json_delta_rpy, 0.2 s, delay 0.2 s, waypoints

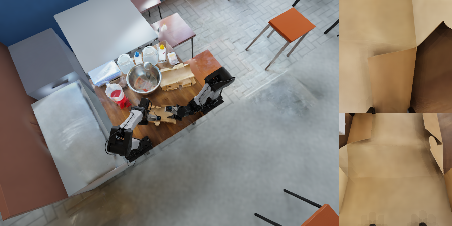R 83 -2 16, 46 62 -64, 80 -60 -1, 40. L 144 164 17, 9 -4 -100, -80 60 -9, 30. Camera -205 188 1128, 25 -17 -95, -55 -84 0

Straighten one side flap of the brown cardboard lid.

{"right": {"position": {"x": -0.3, "y": -2.1, "z": -3.0}, "rotation": {"roll": -1.8, "pitch": -0.1, "yaw": 0.4}}, "left": {"position": {"x": 4.0, "y": -3.4, "z": 4.5}, "rotation": {"roll": -4.6, "pitch": -5.5, "yaw": 0.7}, "grip": 0.29}}
